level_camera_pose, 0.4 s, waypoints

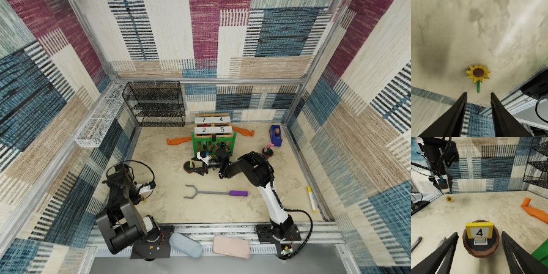R -93 825 467, -100 10 0, 1 5 100, 73. L -389 838 271, -12 99 -6, 47 1 -88, 39. Camera 897, -2 77 64, 100 2 0
R477706367400510500501505600073 L403709318488599494547501412039

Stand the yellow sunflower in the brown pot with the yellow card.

R477705367400507501501502600074 L401720317489599494547500412039
